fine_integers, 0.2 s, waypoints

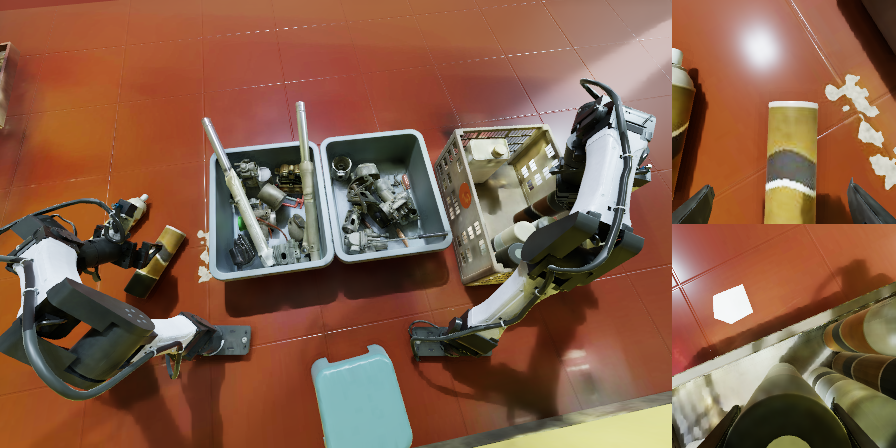R 327 -571 207, -17 -48 -86, -95 31 2, 56. L 230 486 107, 47 -15 -87, -35 -94 -2, 87. Camera 6 4 818, 37 -2 -93, 1 -100 2
32745,-57075,20710,15762,-21591,4069,5649,23041,48607,10748,29237,-5363,7800,8700

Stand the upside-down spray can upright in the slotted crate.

31734,-58427,22197,14973,-21402,4626,1588,22882,47205,8851,28796,-5381,7534,8774
